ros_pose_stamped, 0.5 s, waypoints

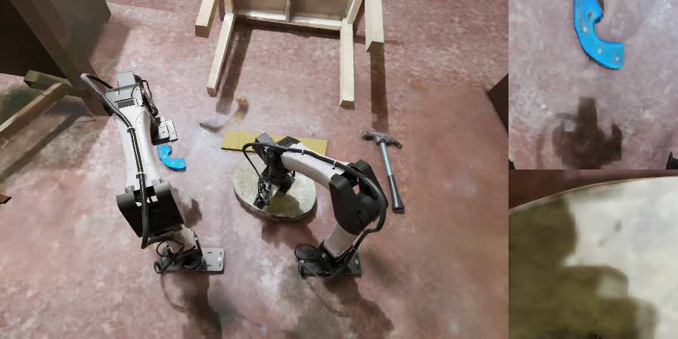R 227 -46 65, -1 0 -100, 55 84 0, 1. L 287 325 243, 21 9 -97, 34 -94 -1, 90. Camera -162 40 915, 48 -1 -88, 2 -100 2
right_pose: {position: {x: 0.2267, y: -0.0455, z: 0.0654}, orientation: {x: -0.285, y: -0.959, z: -0.001, w: 0.004}}
right_gripper: {position: 0.0015}
left_pose: {position: {x: 0.2867, y: 0.3249, z: 0.2426}, orientation: {x: -0.978, y: -0.173, z: -0.113, w: 0.025}}
left_gripper: {position: 0.0903}

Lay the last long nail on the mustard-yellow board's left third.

right_pose: {position: {x: 0.2257, y: -0.0469, z: 0.0966}, orientation: {x: -0.289, y: -0.957, z: 0.006, w: 0.005}}
right_gripper: {position: 0.0000}
left_pose: {position: {x: 0.2868, y: 0.3247, z: 0.2427}, orientation: {x: -0.978, y: -0.172, z: -0.113, w: 0.025}}
left_gripper: {position: 0.0915}
